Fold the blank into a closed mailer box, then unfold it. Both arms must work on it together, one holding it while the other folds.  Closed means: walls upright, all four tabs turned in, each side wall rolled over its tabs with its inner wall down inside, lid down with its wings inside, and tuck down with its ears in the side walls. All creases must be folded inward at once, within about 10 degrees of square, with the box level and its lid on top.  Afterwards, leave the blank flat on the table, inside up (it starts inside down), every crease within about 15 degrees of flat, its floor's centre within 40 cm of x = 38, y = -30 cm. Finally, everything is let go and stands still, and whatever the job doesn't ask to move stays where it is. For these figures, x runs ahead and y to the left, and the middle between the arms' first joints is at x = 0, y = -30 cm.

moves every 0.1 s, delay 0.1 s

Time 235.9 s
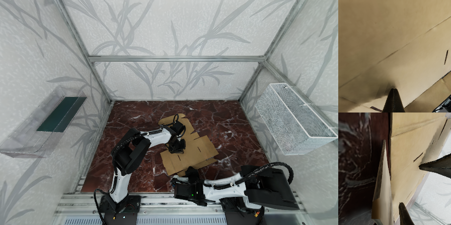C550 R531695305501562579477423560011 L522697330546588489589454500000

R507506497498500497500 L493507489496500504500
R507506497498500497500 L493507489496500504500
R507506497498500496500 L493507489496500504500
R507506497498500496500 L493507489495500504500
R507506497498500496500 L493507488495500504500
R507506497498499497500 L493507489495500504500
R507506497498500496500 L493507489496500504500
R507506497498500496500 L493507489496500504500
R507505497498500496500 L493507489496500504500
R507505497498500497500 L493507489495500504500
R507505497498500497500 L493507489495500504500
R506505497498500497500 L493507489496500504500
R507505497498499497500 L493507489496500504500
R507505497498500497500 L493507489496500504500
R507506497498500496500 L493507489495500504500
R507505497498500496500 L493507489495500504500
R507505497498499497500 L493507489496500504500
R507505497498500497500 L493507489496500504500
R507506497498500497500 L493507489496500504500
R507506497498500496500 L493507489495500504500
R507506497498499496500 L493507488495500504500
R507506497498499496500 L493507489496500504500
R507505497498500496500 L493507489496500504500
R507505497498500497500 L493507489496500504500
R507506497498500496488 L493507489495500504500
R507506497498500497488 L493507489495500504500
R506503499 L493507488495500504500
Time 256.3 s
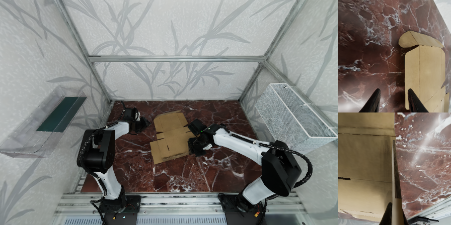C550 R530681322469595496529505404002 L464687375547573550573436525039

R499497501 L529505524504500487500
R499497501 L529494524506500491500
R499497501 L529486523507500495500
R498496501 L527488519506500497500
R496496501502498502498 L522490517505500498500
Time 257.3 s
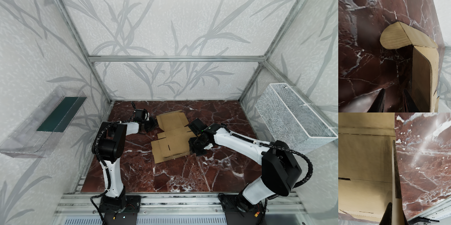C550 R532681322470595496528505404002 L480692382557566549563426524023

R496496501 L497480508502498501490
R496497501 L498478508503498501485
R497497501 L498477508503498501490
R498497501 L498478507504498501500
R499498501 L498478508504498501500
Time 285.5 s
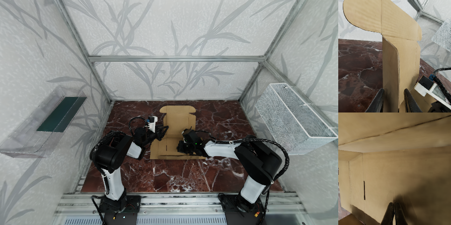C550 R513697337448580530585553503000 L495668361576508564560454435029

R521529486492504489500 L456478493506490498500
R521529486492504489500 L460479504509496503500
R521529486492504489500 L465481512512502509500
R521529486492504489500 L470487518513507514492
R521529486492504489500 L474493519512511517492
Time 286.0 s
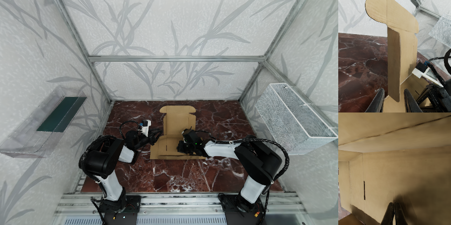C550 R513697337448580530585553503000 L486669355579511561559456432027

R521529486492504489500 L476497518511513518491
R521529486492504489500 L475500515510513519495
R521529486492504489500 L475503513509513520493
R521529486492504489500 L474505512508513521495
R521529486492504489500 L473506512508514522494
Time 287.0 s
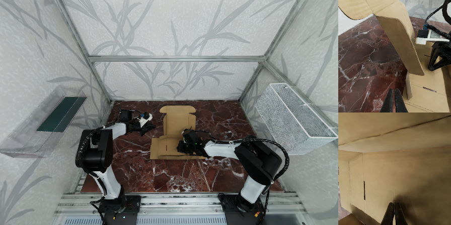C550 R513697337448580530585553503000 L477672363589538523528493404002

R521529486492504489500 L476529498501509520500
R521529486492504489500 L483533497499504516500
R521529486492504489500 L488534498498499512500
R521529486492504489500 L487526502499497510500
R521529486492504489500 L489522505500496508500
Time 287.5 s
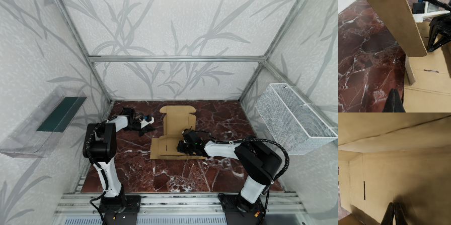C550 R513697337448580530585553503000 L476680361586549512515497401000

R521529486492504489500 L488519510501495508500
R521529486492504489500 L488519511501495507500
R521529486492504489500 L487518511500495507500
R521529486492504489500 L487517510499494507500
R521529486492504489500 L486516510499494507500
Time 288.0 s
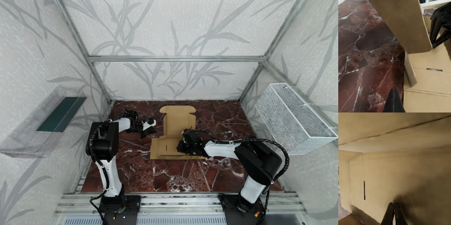C550 R513697337448580530585553503000 L478685361586550511513499401000

R521529486492504489500 L487515510499494507500
R521529486492504489500 L487516510499494507500
R521529486492504489500 L486514509499493507500
R521529486492504489500 L484511509499493507500
R521529486492504489500 L483508510499493507500
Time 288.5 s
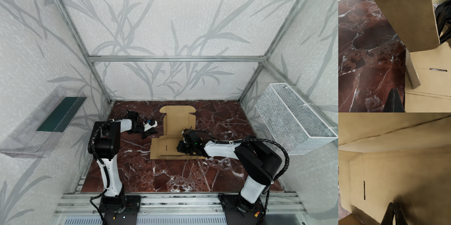C550 R513697337448580530585553503000 L480689361586550510513499401000

R521529486492504489500 L483507511499494507500
R521529486492504489500 L483507510499494507500
R521529486492504489500 L483507510499494507500
R521529486492504489500 L483506510499494507500
R521529486492504489500 L483506510499494507500
R521529486492504489500 L483506510499494507500
R521529486492504489500 L483506510499494507500
R521529486492504489500 L483506510499494507500
R521529486492504489500 L485504509500494506500
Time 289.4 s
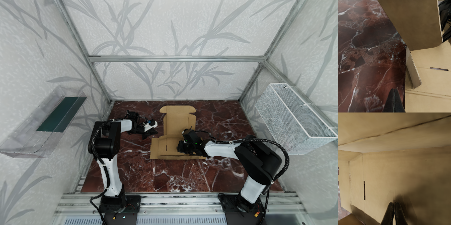C550 R513697337448580530585553503000 L479690361585551511514499401000

R521529486492504489500 L487502508500495505500
R521529486492504489500 L490500506500497503500
R521529486492504489500 L494499505
R521529486492504489500 L495498505
R521529486492504489500 L495498505
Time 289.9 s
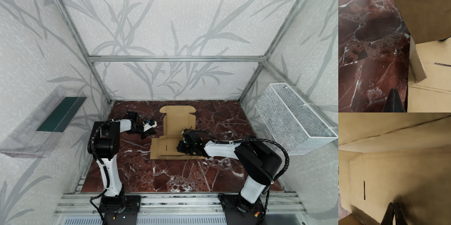C550 R513697337448580530585553503000 L477691362583554513516498401000

R521529486492504489500 L495498504
R521529486492504489500 L495499504
R521529486492504489500 L495499504
R521529486492504489500 L495499504
R521529486492504489500 L495499504
R521529486492504489500 L495499504
R521529486492504489500 L496499503
R521529486492504489500 L498499502
R521529486492504489500
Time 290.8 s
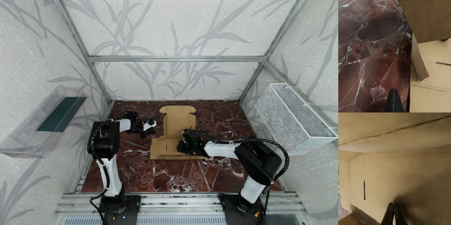C550 R513697337448580530585553503000 L476691363583555514517498402000

R521529486492504489500
R521529486492504489500 L508502498501501497500
R521529486492504489500 L518504495502502494500
R521529486492504489500 L526506493502502492500
R521529486492504489500 L532508488501504489500
R521529486492504489500 L526504483501503490500
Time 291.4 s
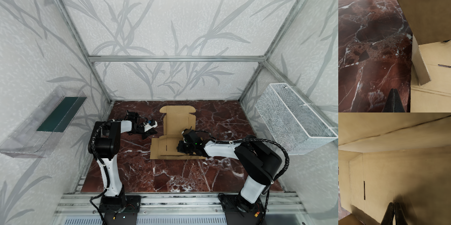C550 R513697337448580530584553503000 L479692363584553514517499401000

R521529486492504489500 L517499480502502492500
R521529486492504489500 L509495476502501494500
R521529486492504489500 L507489477503501496500
R521529486492504489500 L510484480505501496500
R521529486492504489500 L514485482504502497500
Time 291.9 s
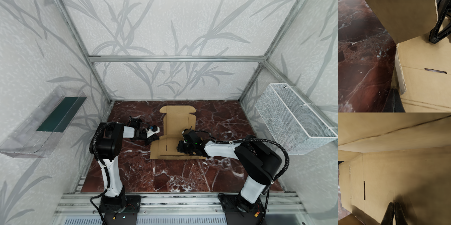C550 R513697337448580531584553503000 L484696354586549512516495401000

R521529486492504489500 L516486485505502497500
R521529486492504489500 L516487486504501497500
R521529486492504489500 L517487490504500498500
R521529486492504489500 L518488494504500498500
R521529486492504489500 L519488498505500498500
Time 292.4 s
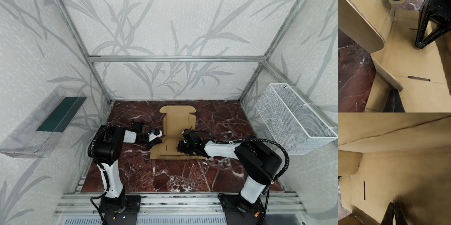C550 R513697337448580531584553503000 L489695347587548511515495401000

R521529486492504489500 L519489499505500499500
R521529486492504489500 L513490500505499499500
R521529486492504489500 L508489501505499499500
R521529486492504489500 L489487497504499499500
R521529486492504489500 L474485493504499499500
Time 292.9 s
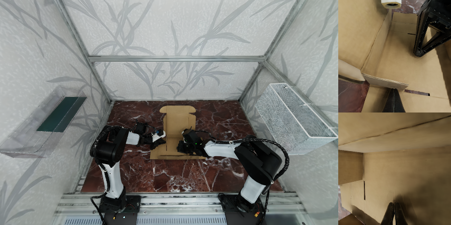C550 R513697337448580531584553503000 L494695347587547511515495401000

R521529486492504489500 L474486491504500499500
R521529486492504489500 L477488477503505500500
R521529486492504489500 L486491463502510500500
R521529486492504489500 L489492455502512500500
R521529486492504489500 L493492464502509499500
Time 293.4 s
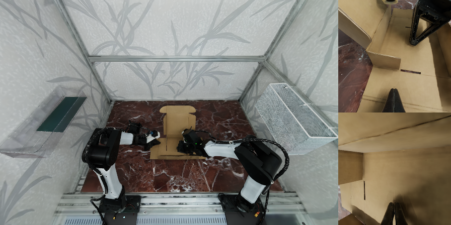C550 R513697337448580531584553503000 L485693344586549512516498401000

R521529486492504489500 L494492469502508499500
R521529486492504489500 L495492472502507499500
R521529486492504489500 L495491474501507498500
R521529486492504489500 L495491476501506498500
R521529486492504489500 L497492479501505498500
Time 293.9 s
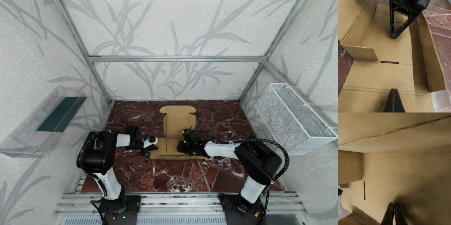C550 R513697337448580531584553503000 L481693334585552505507498400000

R521529486492504489500 L498492481501504498500
R521529486492504489500 L499492481501504498500
R521529486492504489500 L498492483501504498500
R521529486492504489500 L498493483501504498500
R521529486492504489500 L498493485501503498500
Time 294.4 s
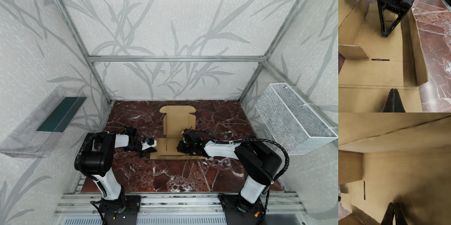C550 R513697337448580531584553503000 L479692330585552501503498400000

R521529486492504489500 L500493488501502497500
R521529486492504489500 L501493490501501497500
R521529486492504489500 L501493492501501497500
R521529486492504489500 L501493493501501497500
R521529486492504489500 L501492493501501497500
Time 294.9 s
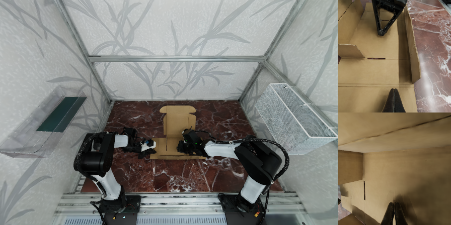C550 R513697337448580531584553503000 L479692328585553500501498400000

R521529486492504489500 L502492494501501497500
R521529486492504489500 L502492494
R521529486492504489500 L502492494501500497500
R521529486492504489500 L502492494501500497500
R521529486492504489500 L502492494501500497500
R521529486492504489500 L502493495501501497500
R521529486492504489500 L502493495501501497500
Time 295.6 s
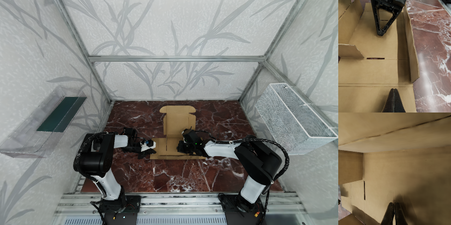C550 R513697337448580531584553503000 L478692328585553500501499400000

R521529486492504489500 L502493496
R521529486492504489500 L502494496
R521529486492504489500 L502494496
R521529486492504489500 L502494496
R521529486492504489500 L502494496
R521529486492504489500 L502494496
R521529486492504489500 L501495496
R521529486492504489500 L501497497
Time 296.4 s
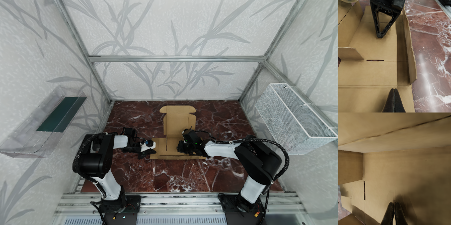C550 R513697337448580531584553503000 L479691327586551500500499400000

R521529486492504489500 L500499498
R521529486492504489500
R521529486492504489500
R521529486492504489500 L498501486500496500500
R521529486492504489500 L497502474500493500500
R521529486492504489500 L496503465500491500500
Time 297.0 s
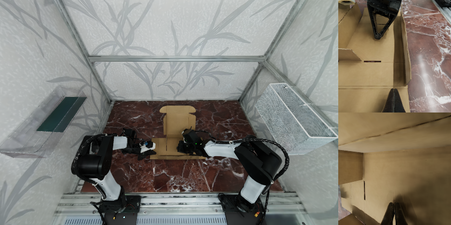C550 R513697337448580531584553503000 L479691323586550500501499400000

R521529486492504489500 L496502470502490500500
R521529486492504489500 L505503487502492500500
R521529486492504489500 L515504500502494501500
R521529486492504489500 L522504511502496501500
R521529486492504489500 L525505512502497502500
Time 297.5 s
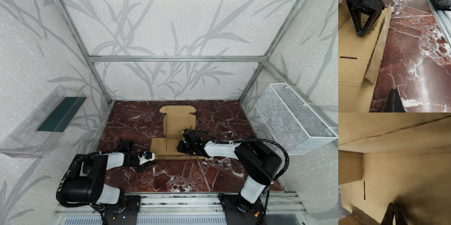C550 R513697337448580531584553503000 L481691310587549506508497400000

R521529486492504489500 L515504524502495502500
R521529486492504489500 L507503535502495502500
R521529486492504489500 L501503541502495502500
R521529486492504489500 L500501545503496502500
R521529486492504489500 L502501537503497503500
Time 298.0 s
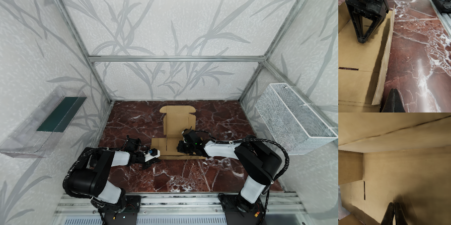C550 R513697337448580531584553503000 L486692315587549505508496400000

R521529486492504489500 L505503529502498503500
R521529486492504489500 L508504523501498503500
R521529486492504489500 L509505523501497503500
R521529486492504489500 L511504520501498503500
R521529486492504489500 L512504519502498503500
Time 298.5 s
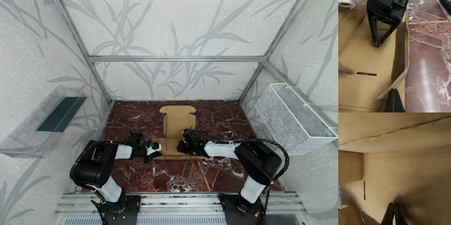C550 R513697337448580531584553503000 L488692324587549507510497401000

R521529486492504489500 L513503517502498503500
R521529486492504489500 L513504515503497502500
R521529486492504489500 L513503516503497502500
R521529486492504489500 L513503516503497502500
R521529486492504489500 L509503515503497502500
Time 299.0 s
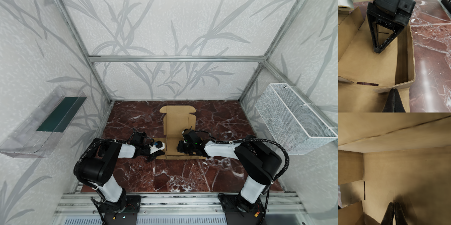C550 R513697337448580531584553503000 L492692326587549506509497400000

R521529486492504489500 L506503515503497502500
R521529486492504489500 L489500515503497502500
R521529486492504489500 L474497515503497502500
R521529486492504489500 L469496513503498502500
R521529486492504489500 L476494509498495502500
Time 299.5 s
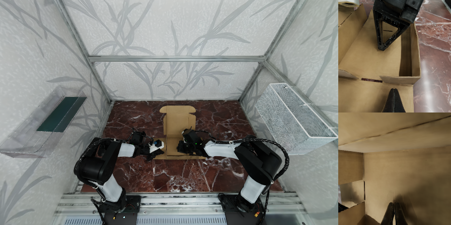C550 R513697337448580531584553503000 L491692327586550508511496401000

R521529486492504489500 L487493504494492502500
R521529486492504489500 L492493504490488503500
R521529486492504489500 L491495506487484503500
R521529486492504489500 L488500506484481505500
R521529486492504489500 L486503506482479505500
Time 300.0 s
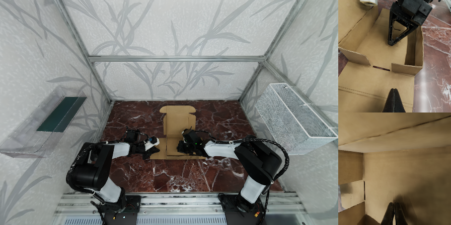C550 R513697337448580531584553503000 L484688329584552513523488403000

R521529486492504489500 L485504507482478506500
R521529486492504489500 L485503508482478506500
R521529486492504489500 L485503508482477506500
R521529486492504489500 L485503508482477506500
R521529486492504489500 L484503508482477506500
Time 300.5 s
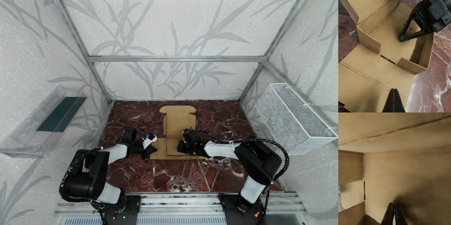C550 R513697337448580531584553503000 L480687330579559520544470416000

R521529486492504489500 L483503508482477506500
R521529486492504489500 L483503509482477506500
R521529486492504489500 L483501511483477507500
R521529486492504489500 L486500513487476505514
R521529486492504489500 L487500516490475503509
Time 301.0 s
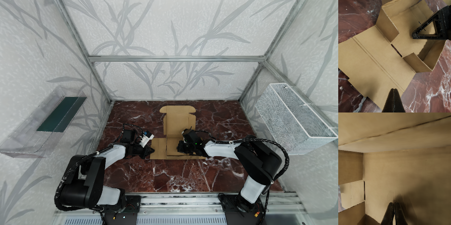C550 R513697337448580531584553503000 L476688329571566522562455435000

R521529486491504489500 L489501516492474501513
R521529486492504489500 L490505514492473500505
R521529486492504489500 L490506515493473500512
R521529486492504489500 L490503518495472500509
R521529486492504489500 L492501519496473500513
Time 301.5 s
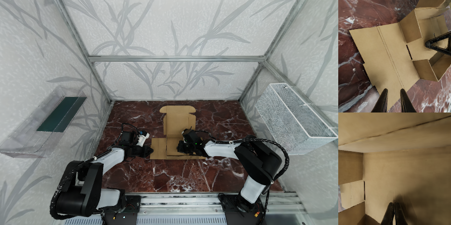C550 R513697337448580531584553503000 L473689330563571531577446466021

R521529486492504489500 L492500519496472500509
R521529486492504489500 L491500519496472500513
R521529486492504489500 L490501519496472499509
R521529486492504489500 L492503517499478500500
R521529486492504489500 L494506515501485501500
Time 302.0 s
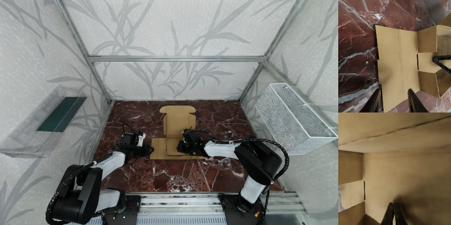C550 R513697337448580531584553503000 L471691331555574539581442495039

R521529486492504489500 L495503514503491502500
R521529486492504489500 L496504514504493503500
R521529486492504489500 L497506512504495503500
R521529486491504489500 L497508511503496503500
R521529486492504489500 L497509510503496503500
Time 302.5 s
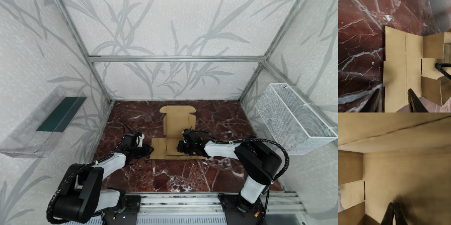C550 R513697337448580531584553503000 L471693332552574542581442502039

R521529486492504489500 L498508510504496503500
R521529486492504489500 L498507510504496503500
R521529486492504489500 L498505511504497503500
R521529486492504489500 L497504511503497504500
R521529486491504489500 L496504509503497504500
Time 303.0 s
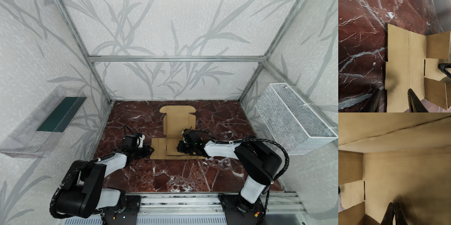C550 R513697337448580531584553503000 L471695332552574542581442502039

R521529486492504489500 L496504508502497504500
R521529486492504489500 L496504508502497504500
R521529486491504489500 L496504508502497504500
R521529486491504489500 L496504508502497504500
R521529486492504489500 L496504508502497504500
R521529486492504489500 L497504507502497503500
R521529486492504489500 L496504505501497503500
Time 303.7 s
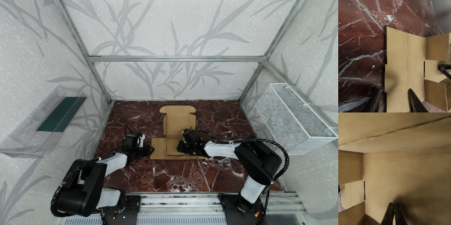C550 R513697337448580531584553503000 L471695333552573543581442501039

R521529486492504489500 L496504503500497503500
R521529486491504489500 L496504502500497502500
R521529486492504489500 L496504502500497502500
R521529486492504489500 L496504502499498502500
R521529486492504489500 L497504501499498502500
